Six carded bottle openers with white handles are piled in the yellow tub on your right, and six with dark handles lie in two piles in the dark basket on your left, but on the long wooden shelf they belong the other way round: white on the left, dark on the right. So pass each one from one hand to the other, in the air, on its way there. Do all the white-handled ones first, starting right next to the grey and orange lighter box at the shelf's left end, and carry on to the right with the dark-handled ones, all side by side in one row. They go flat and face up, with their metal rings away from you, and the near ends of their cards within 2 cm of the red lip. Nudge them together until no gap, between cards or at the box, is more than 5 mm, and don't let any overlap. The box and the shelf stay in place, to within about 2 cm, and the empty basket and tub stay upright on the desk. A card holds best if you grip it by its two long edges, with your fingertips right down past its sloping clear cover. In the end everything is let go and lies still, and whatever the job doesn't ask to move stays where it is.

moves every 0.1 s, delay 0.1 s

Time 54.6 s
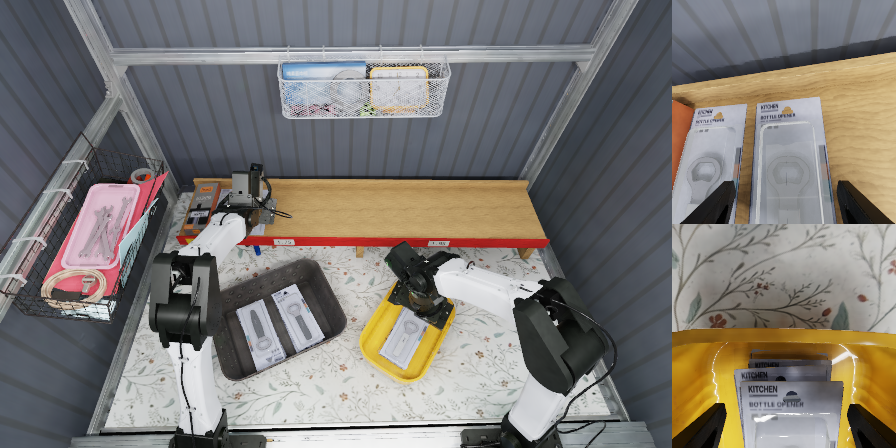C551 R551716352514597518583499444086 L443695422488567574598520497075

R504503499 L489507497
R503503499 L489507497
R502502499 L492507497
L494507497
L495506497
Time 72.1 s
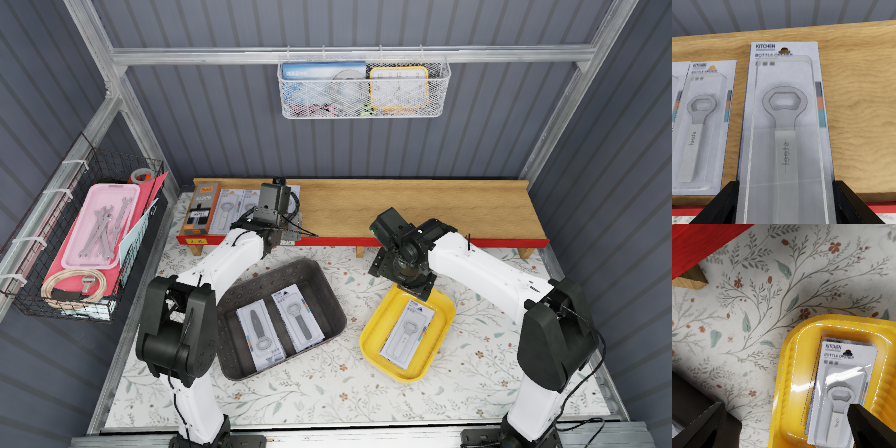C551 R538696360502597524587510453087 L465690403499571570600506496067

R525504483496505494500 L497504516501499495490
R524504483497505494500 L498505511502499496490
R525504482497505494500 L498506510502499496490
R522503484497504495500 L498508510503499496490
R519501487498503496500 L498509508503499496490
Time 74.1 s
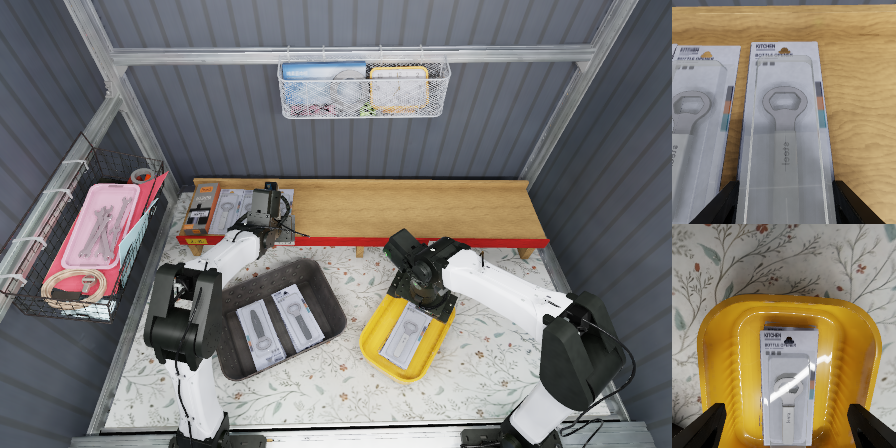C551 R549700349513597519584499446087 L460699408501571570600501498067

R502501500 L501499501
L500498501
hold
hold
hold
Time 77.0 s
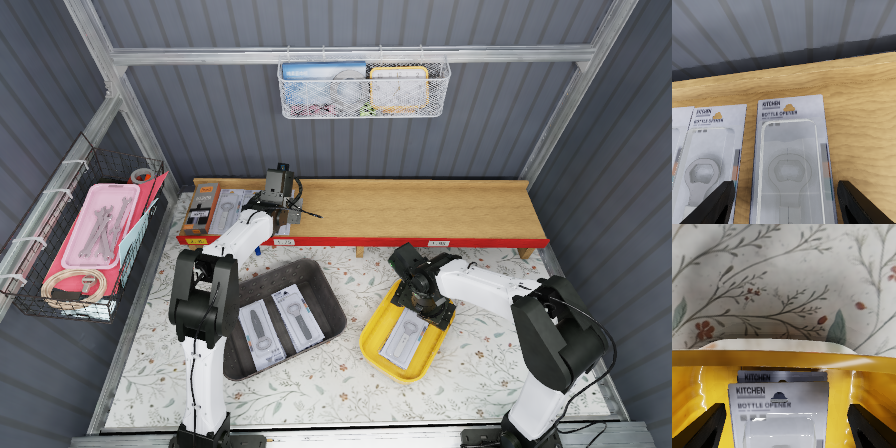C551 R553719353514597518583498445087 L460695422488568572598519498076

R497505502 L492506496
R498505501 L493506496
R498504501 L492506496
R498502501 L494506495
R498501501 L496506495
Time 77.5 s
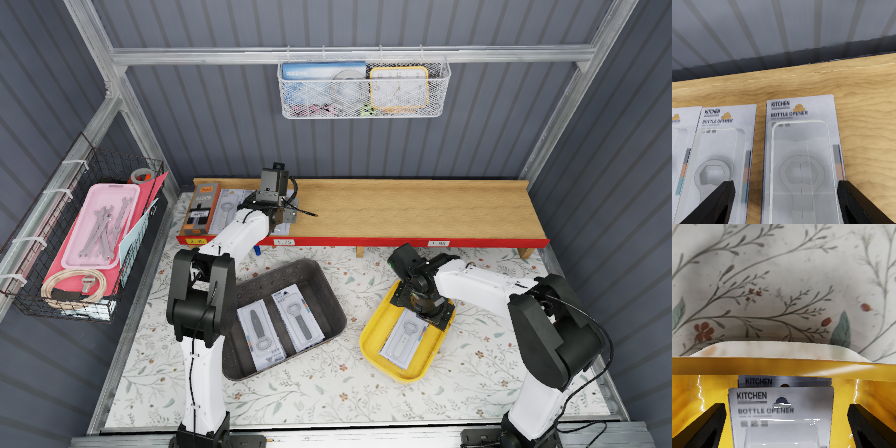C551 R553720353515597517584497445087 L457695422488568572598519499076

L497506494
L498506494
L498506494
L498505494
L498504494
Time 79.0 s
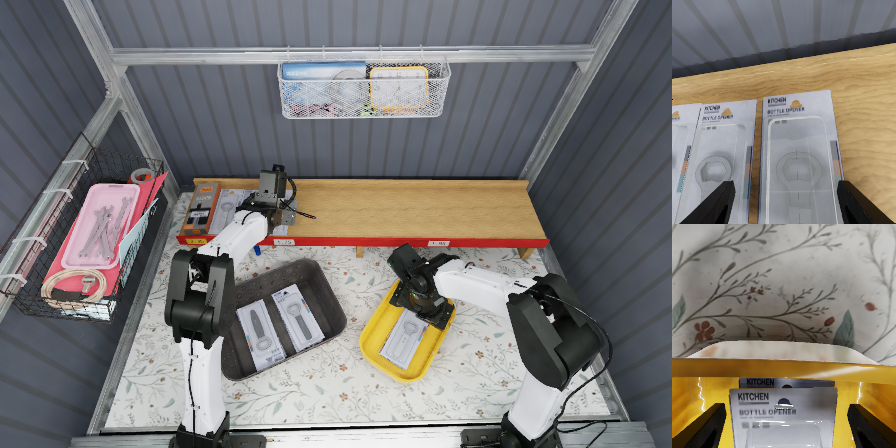C551 R553720353514598517584497446087 L457696421488569571598520497076

L499502500
hold
hold
L499502500
L499502500
L500502500
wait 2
L499502500
L498502500
L497502500
L496502500
L495502500
L495502500
L495502500
L495502500
L496502500
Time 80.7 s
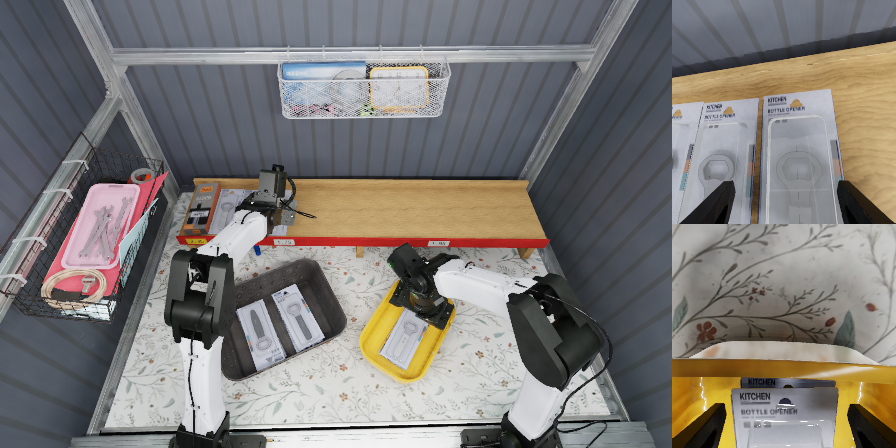C551 R553720353514598517584498446087 L456696421487569571598521497076

L497502500
L498502500
L499502500
hold
hold
hold
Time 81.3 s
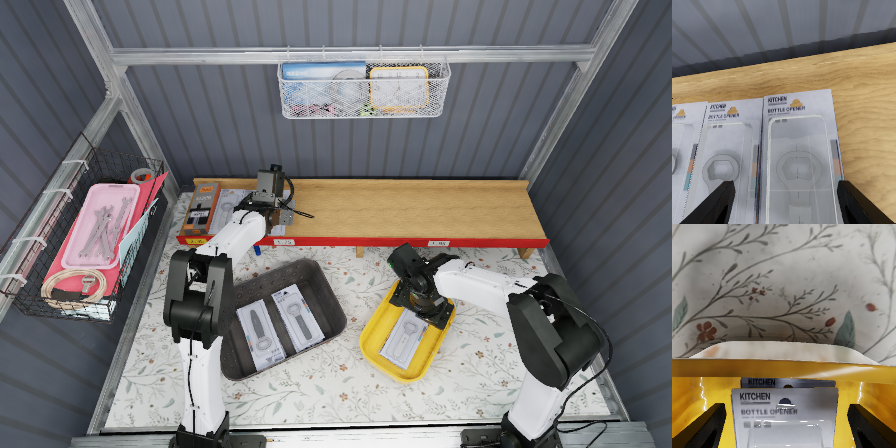C551 R553720353514598517584498446087 L455696421487569571598521498076

R500500500500500500468 L505498500500500500513
R500500500500500500468 L509495500500500500513
R500500500500500500482 L513483500500500500508
R500500500500500500488 L518472500
R500497500500500500488 L519462498501502499500
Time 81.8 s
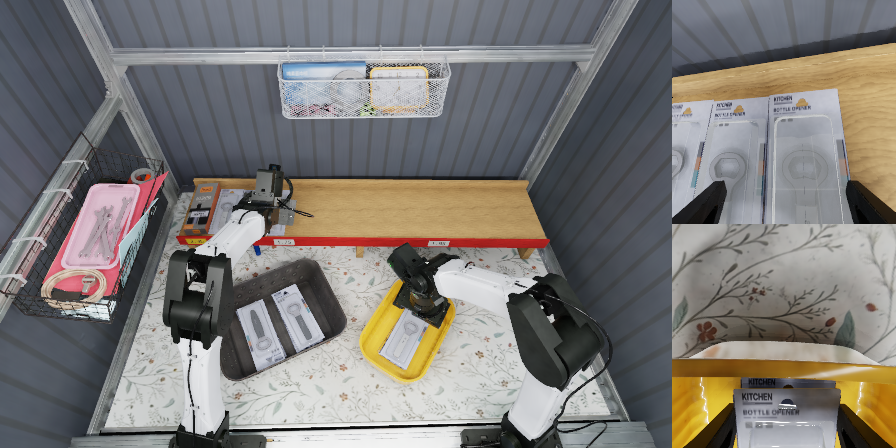C551 R553720353514598517584498446067 L454696421485570570597522499088

R500495500500500500488 L520454500504503498500
R500486500 L524454490506504497500
R500479499 L526451480508505497500
R501472498 L528451470510505497500
R502467496 L528453465511506497500
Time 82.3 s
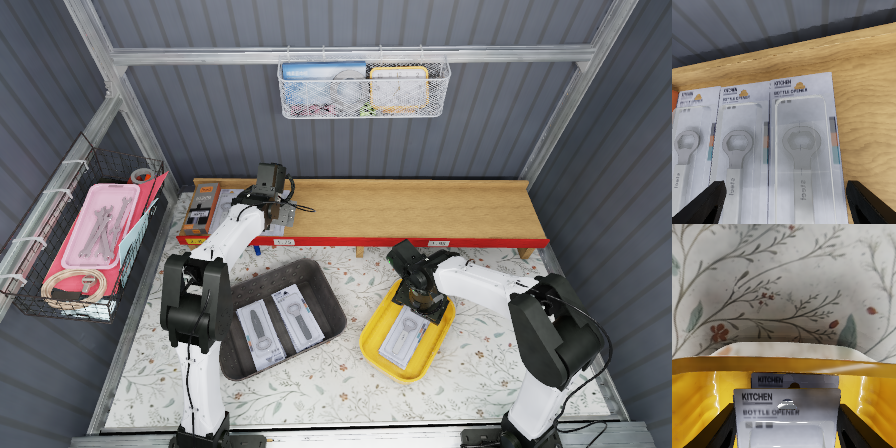C551 R552717355513597518584498446067 L455691414483574565597525496088

R503465494 L526460467511506496500
R503467494500499501490 L525466469512506496500
R503471493 L525469471513505496500
R503474493500499501490 L527469470513506496500
R502480493 L525466485514505495500
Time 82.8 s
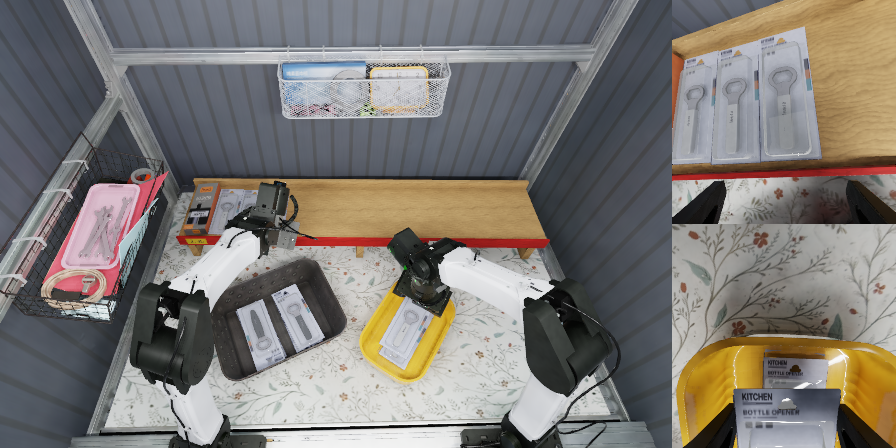C551 R551708355513597518584499446067 L458688394485575564596527490088

R500480494501498502490 L524466485514505495500
R497479496501498503490 L524468482514505495500
R495477497502498503490 L526472471513506496500
R495479498502498503490 L524470482513505495500
R493480497502497503490 L525469483513504494500
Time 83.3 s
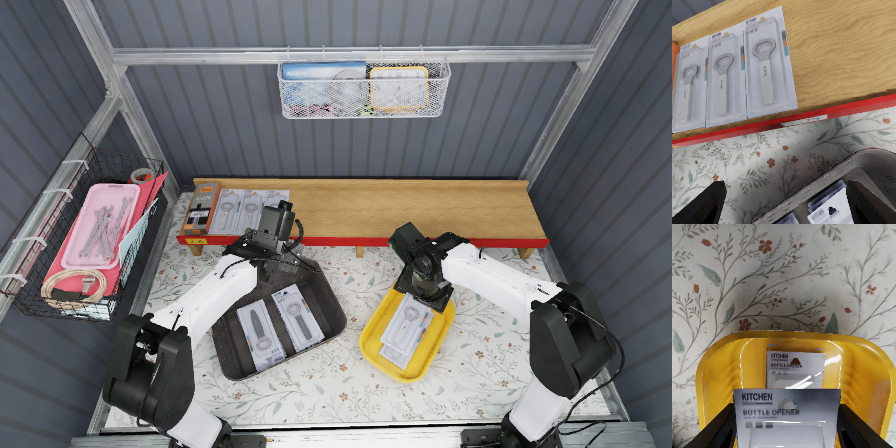C551 R551704356512597519584500446067 L462687380488574567594529485088

R492481497502497503490 L525471481513504494500
R489479498502497504490 L529476471512505494500
R490482497502497504490 L526474480511504493500
R487483497502496504490 L525473481511503493500
R485484497502496504490 L526476478510503494500
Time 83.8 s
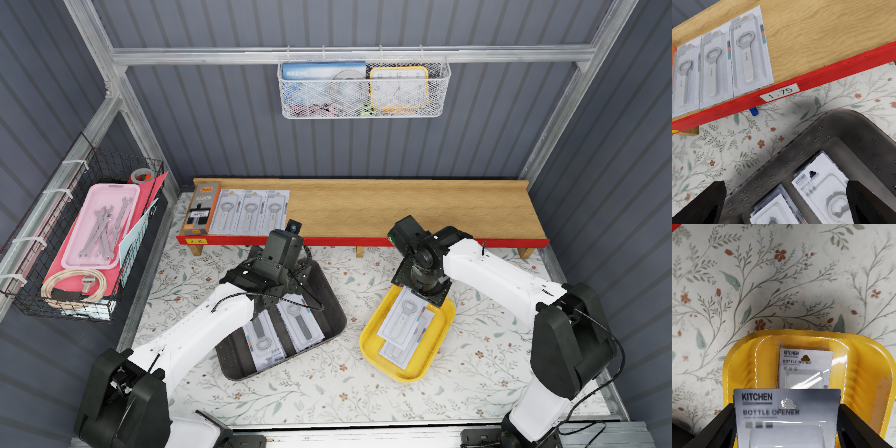C551 R549700357509597521584504446067 L466686368491571570593532480088

R481482499503495505490 L530481468509504494500
R484485499502496504490 L525480477508503494500
R482488499502496504490 L524480478508502493500
R479490500502496504490 L526481475508501493500
R475491501502495505490 L530484467508503494500
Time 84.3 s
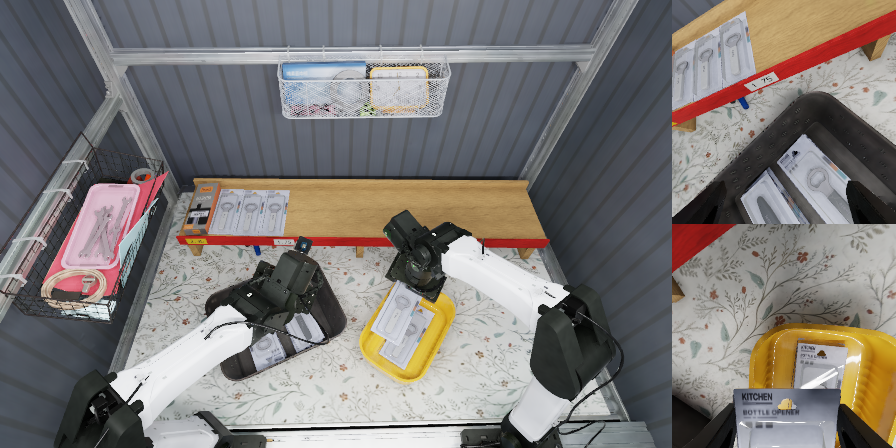C551 R544696359504597525586509449067 L472685357494568573591534475088

R480495500501496504490 L525483476507502493500
R479497501501496504490 L523483477507500493500
R476497504502496505490 L525483474506500493500
R469495507504495507490 L531484466506502493500
R474495505503496506490 L524484475506500492500
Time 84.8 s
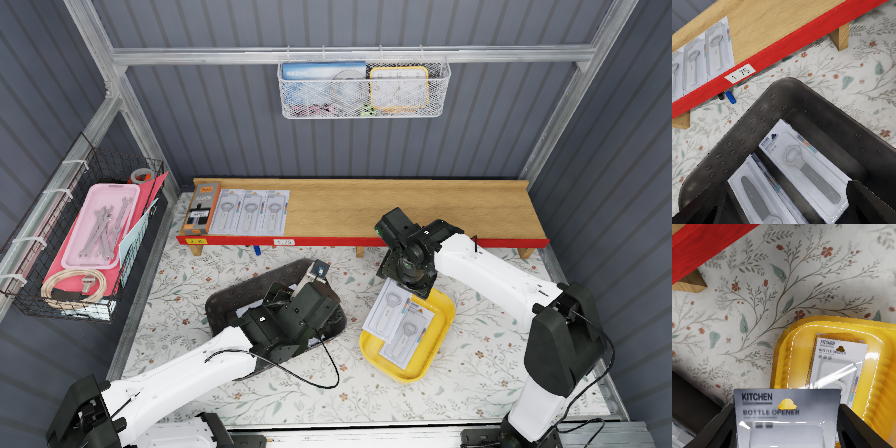C551 R538694360500596526587513453067 L481685344497567575588537470088

R469495507504496507490 L523485476506499491500
R463494510505495508490 L526485474506499491500
R459495511506495509490 L529486472505500491500
R458495511506494509490 L530489476505499492500
R462494511505495508490 L527488484504498491500
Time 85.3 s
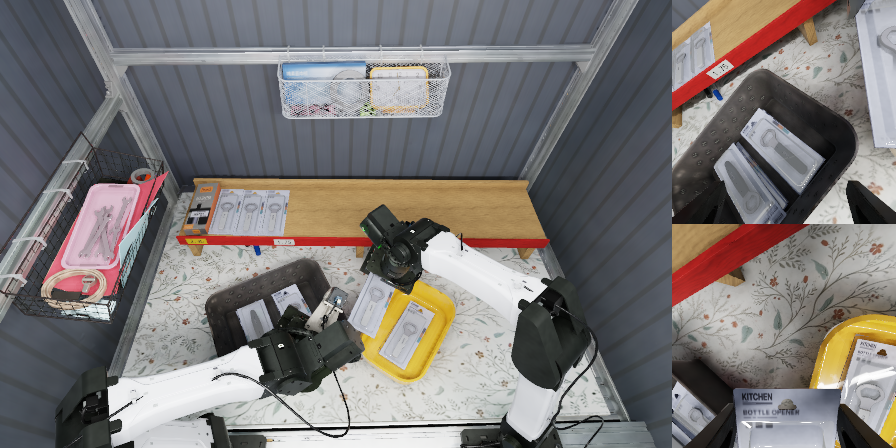C551 R528694364493595531589520458067 L488686332500565576586539466088

R465493511505496508490 L527487488505498490500
R473494507504497507490 L523485492504498490500
R477495504503497506490 L522487498504498490500
R478495503502498505490 L522489502504499490500
R477495504503498505490 L523490504504500490500
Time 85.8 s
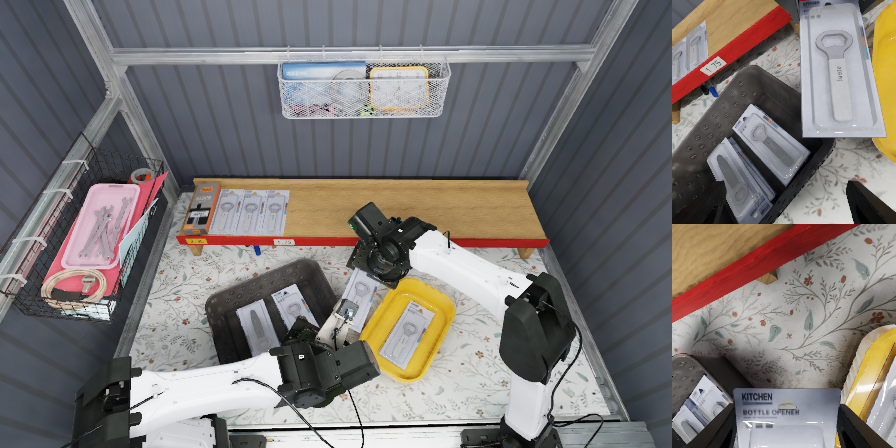C551 R520693368487593534589526462067 L491688328498564576585541468088

R478496503502498504490 L524490504504500489500
R482496501502498504490 L523489503504500490500
R484496501502498504490 L521490504503501490500
R485496500502498504490 L520490506503501491500
R484496501502498504490 L520490508503501491500
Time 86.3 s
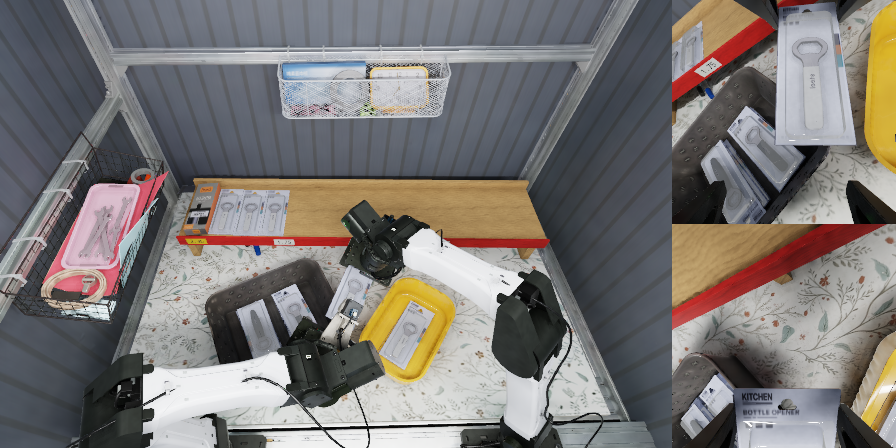C551 R516693369485592535589528463067 L494689329499564577586540468088

R484496501502498504490 L518492507503501491500
R486496500501499503490 L517492504503502492500
R488496499501499503490 L517491502502502492500
R489496499501499503490 L516490501502502492500
R491497497501499503490 L515490501502501492500
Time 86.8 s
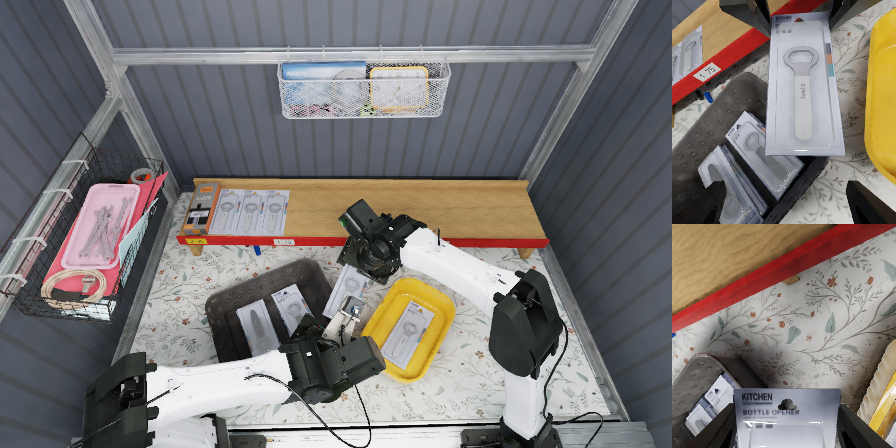C551 R514693370484592536588530464067 L495689331500563578586540468088

R491497497 L515490500502501492500
R492497498 L514491500501501493500
R494498499 L511492500501501494500
R497498500 L509493500500501495500
L506495499500501497500
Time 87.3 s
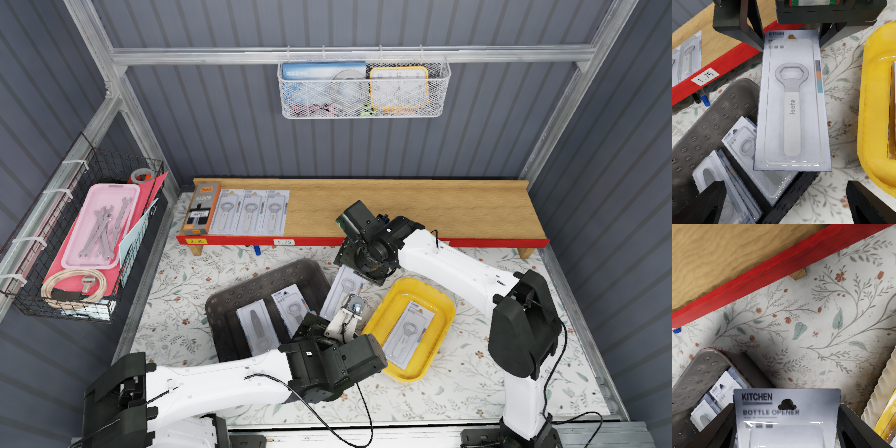C551 R512692370481591536588532465067 L497688332502562579588536469088

L504497498
L502499498
hold
hold
hold
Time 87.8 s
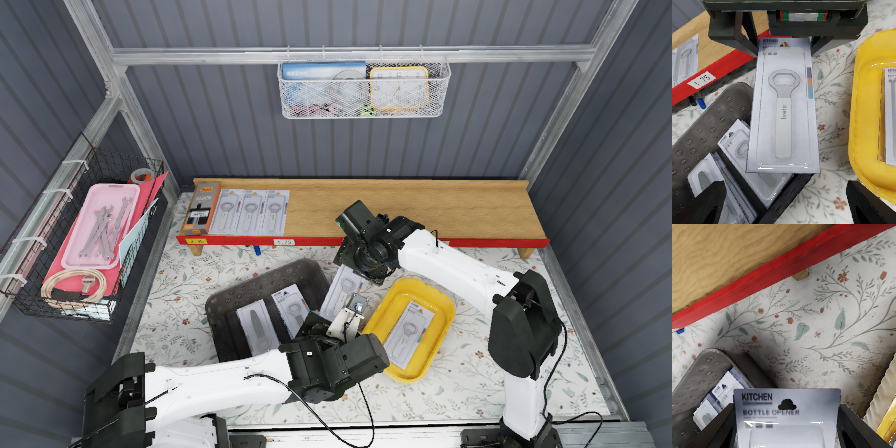C551 R511692370481591536588532465067 L499687331505562579588534468088

L499503504
L500506509
L500510516
L500514520500501502500
L499517520500502504500
L499518516499502504500
L500516513499502504500
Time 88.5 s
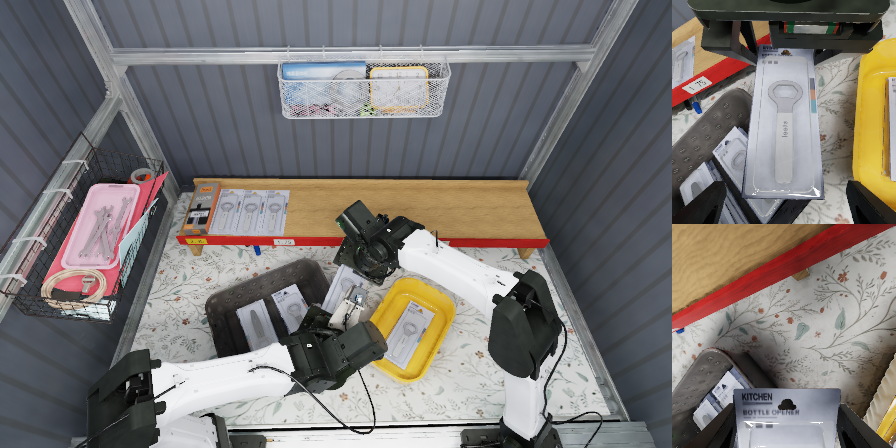C551 R511692370481591536588532465067 L500688336506561579589533468088

L499514511499502503500
L498513509500501503500
L497513509500501503500
L497514509499501503500
L496514510499500503500
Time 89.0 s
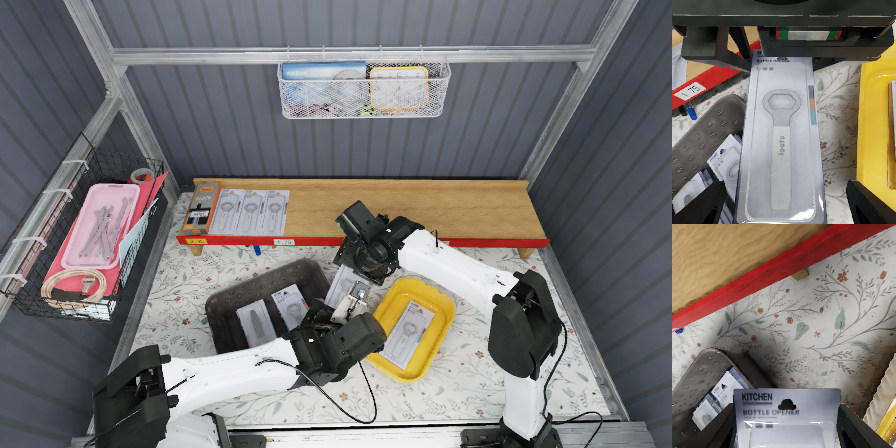C551 R511692370481591536588532465067 L501690340507561579589533467088

L496513507499500503500
L496511504499500503500
L495510502499501503500
L494509502499500503500
L494509502499500503500
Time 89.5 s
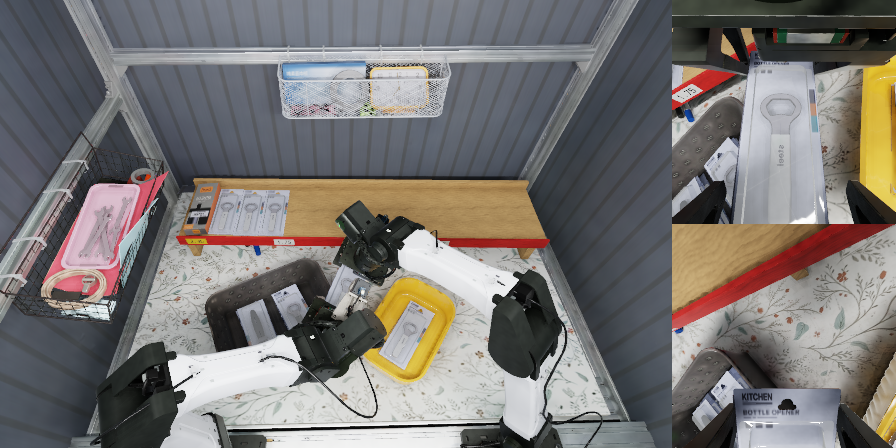C551 R511693370481591536588532465067 L502691342507561579589532467088

L494509502499500503500
L495508501499500503500
L497506500
L499503500
hold
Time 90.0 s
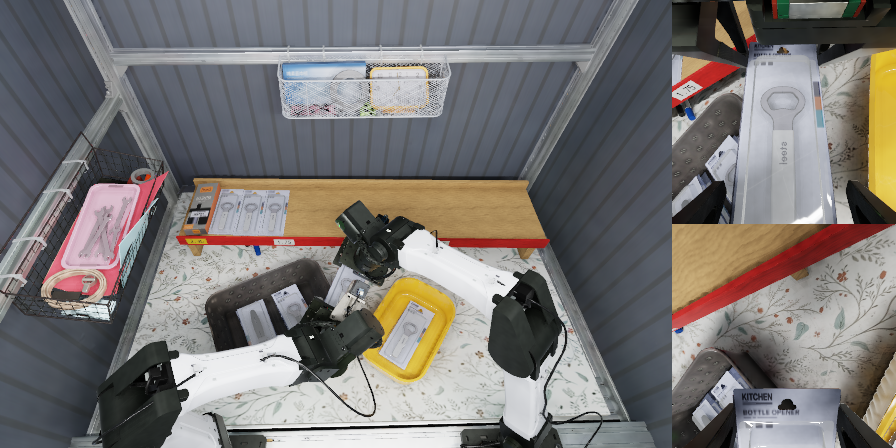C551 R511693370481591536588532465067 L500694342505562578588535466088

hold
hold
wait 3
L500500500500500500465
L499500500500500500465
L499500500500500500481
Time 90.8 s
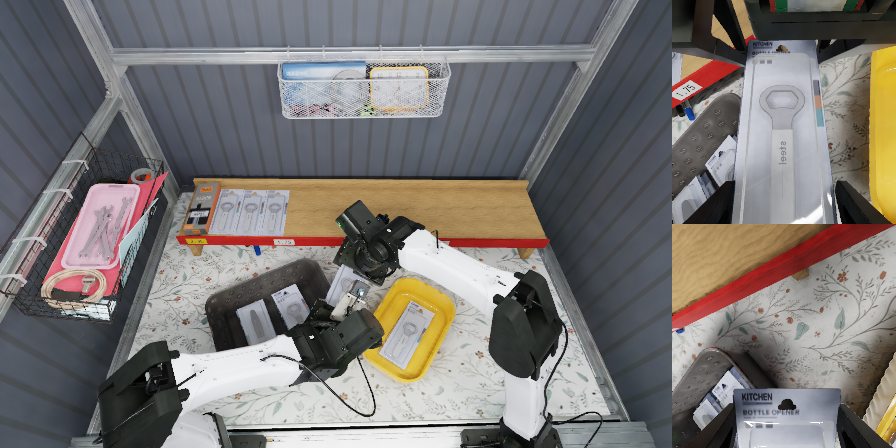C551 R512692370481591536588532465067 L500694342505562578588535466070

L500500500500500500487
L500500500500500500487
L500500500500500500487
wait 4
R500499500500500500521
R500498500500500500521
R502493499500500500515
